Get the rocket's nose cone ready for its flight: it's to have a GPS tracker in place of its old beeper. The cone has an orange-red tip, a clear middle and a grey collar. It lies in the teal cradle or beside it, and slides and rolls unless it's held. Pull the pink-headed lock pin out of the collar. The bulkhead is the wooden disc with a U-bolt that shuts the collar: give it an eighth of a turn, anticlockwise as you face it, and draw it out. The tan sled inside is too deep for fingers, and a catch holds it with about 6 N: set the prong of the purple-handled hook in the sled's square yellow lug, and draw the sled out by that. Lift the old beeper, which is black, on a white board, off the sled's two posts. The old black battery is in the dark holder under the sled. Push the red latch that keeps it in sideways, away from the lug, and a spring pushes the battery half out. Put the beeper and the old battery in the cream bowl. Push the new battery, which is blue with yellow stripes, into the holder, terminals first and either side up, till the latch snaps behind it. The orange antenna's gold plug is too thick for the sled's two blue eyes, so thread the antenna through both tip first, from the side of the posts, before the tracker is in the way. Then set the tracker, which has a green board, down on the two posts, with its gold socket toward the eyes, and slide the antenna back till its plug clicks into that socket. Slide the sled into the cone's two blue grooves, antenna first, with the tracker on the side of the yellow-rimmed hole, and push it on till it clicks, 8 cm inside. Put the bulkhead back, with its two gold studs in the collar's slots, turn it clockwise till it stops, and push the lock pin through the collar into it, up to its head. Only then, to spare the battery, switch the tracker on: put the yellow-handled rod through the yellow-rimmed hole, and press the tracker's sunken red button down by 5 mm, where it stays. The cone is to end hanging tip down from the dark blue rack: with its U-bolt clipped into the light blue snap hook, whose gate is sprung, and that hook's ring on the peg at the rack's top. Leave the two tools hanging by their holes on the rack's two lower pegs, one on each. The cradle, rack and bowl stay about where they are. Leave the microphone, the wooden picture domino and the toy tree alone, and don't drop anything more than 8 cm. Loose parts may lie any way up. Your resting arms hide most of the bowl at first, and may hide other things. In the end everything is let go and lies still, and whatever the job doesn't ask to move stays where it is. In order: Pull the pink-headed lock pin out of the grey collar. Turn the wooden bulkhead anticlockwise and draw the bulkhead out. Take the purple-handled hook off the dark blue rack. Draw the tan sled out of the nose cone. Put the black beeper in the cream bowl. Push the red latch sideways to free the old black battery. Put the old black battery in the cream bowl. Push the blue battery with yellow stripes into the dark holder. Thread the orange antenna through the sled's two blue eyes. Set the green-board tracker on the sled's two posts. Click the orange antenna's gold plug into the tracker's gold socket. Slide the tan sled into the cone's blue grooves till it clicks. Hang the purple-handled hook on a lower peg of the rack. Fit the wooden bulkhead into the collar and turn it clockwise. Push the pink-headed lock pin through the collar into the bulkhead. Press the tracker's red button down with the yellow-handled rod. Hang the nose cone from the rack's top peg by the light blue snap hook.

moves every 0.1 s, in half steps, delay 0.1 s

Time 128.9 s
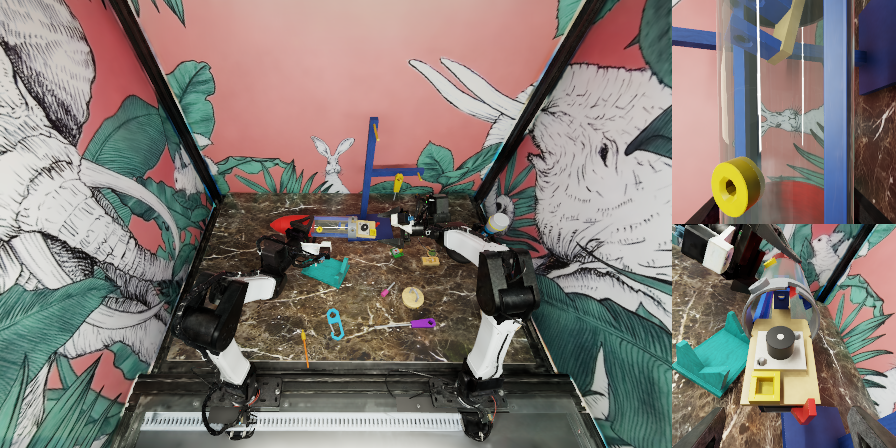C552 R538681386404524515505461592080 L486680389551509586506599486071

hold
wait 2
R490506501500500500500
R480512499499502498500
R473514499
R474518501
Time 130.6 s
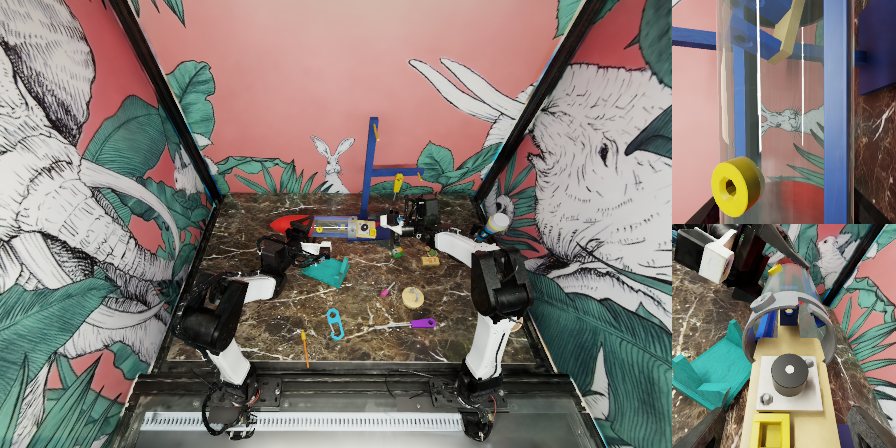C552 R531682385404524513503462593080 L486680389551509586506599486071

R501502510
R502504509
R502504509
R501504504
R501504502
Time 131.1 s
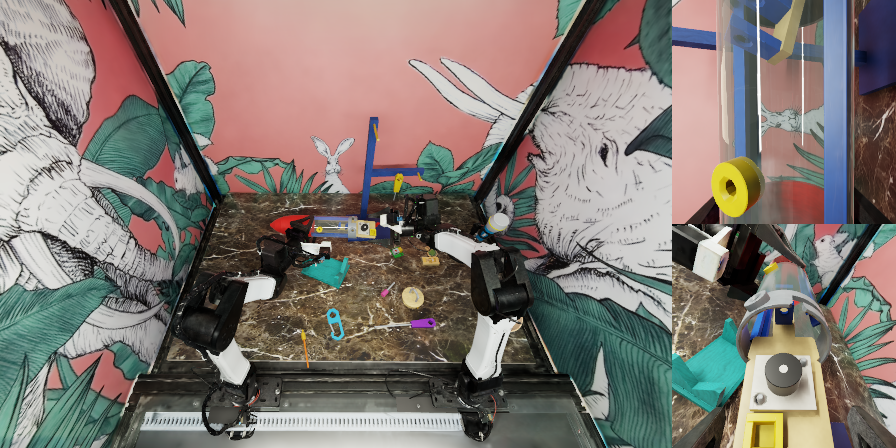C552 R531681386404525515504461592080 L486680389551509586506599486071

hold
hold
R500504497
R500504497
R500504497
R502504499
R500504497
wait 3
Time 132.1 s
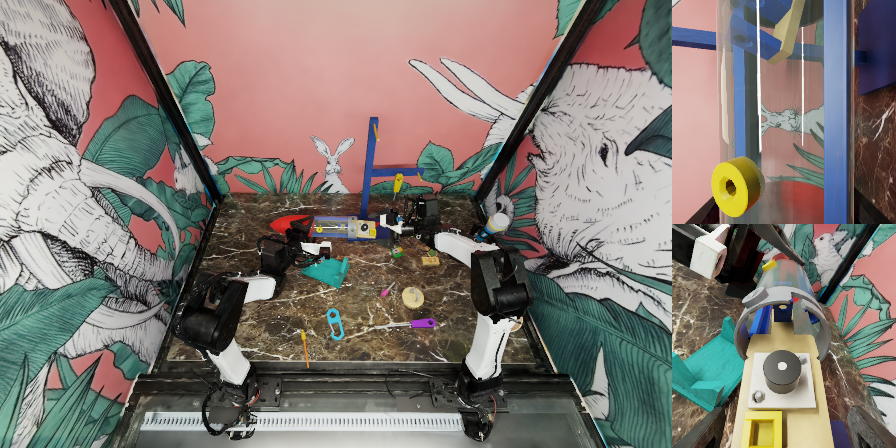C552 R531682386404525516505461592080 L486680389551509586506599486071

hold
hold
R500498500500500500460
R500498500500500500460
R500500500500500500460
R500498500500500500460
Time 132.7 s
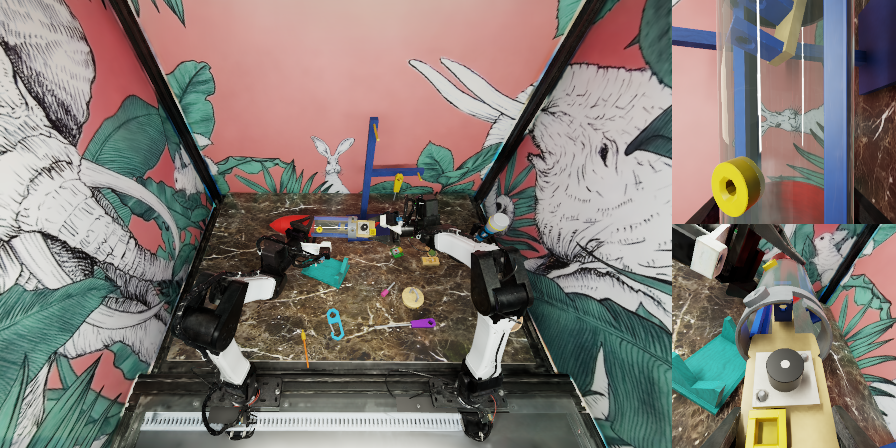C552 R531682386404525515505461592056 L486680389551509586506599486071

R500498500500500500460
R500498500500500500460
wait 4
R502494499502502496490
R502488499502504493490
R503482497504506489490
R503474497505508488490 L500496500
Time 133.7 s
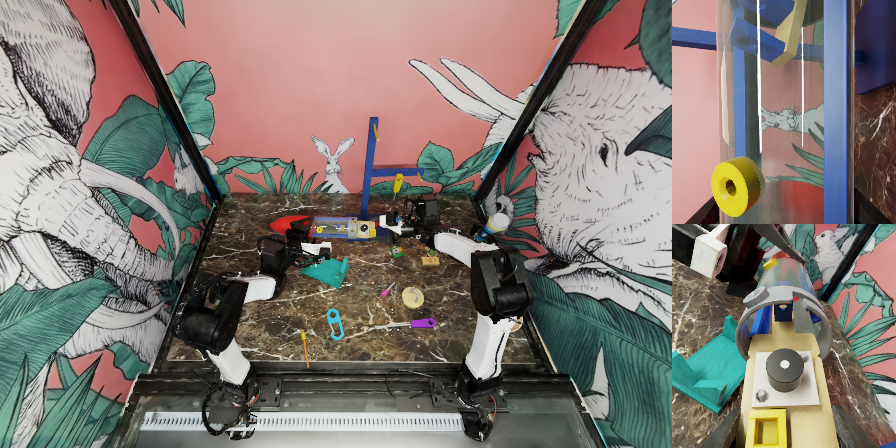C552 R531683386405526516505463593056 L486681389551511586505599485071

R505464496507510483490 L501490502
R506458495507512481490 L501488502
R506456495509514479490 L500488503
R509456495510514478490 L500488503
R510456494510514478490 L498490501
